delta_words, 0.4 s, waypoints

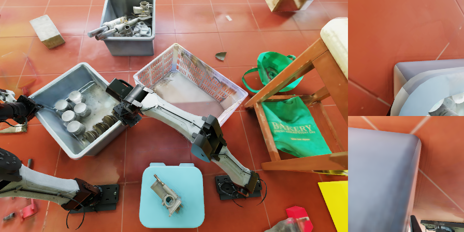R -204 614 216, -49 86 -10, 68 32 -66, 16. L -579 617 276, -3 88 48, 63 -36 69, 15. Camera 709, 4 93 37, 100 -4 0

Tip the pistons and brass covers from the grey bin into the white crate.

R right 6 up 28 near 8 tipaway 1 cw 1 tipleft 1 close 16 L right 6 up 32 near 3 tipaway 1 cw 1 tipleft 1 close 15
